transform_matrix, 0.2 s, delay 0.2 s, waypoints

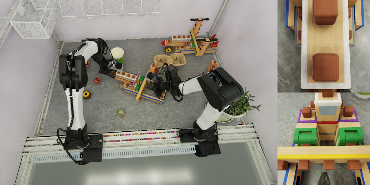R 293 -62 42, 32 75 -58, 91 -41 -4, 0. L 393 144 53, -22 -46 -86, -91 42 1, 31. Camera -163 7 844, 47 -1 -88, -6 -100 -2
right matrix: 0.268 0.910 0.318 0.293 0.513 -0.414 0.752 -0.062 0.816 -0.038 -0.577 0.042; gripper: 0.000
left matrix: -0.355 -0.909 -0.217 0.393 -0.787 0.416 -0.455 0.144 0.504 0.009 -0.864 0.053; gripper: 0.031

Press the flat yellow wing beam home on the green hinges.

right matrix: 0.209 0.910 0.358 0.312 0.478 -0.415 0.774 -0.041 0.853 0.009 -0.521 0.062
left matrix: -0.360 -0.908 -0.214 0.388 -0.786 0.419 -0.455 0.129 0.503 0.005 -0.864 0.058; gripper: 0.000
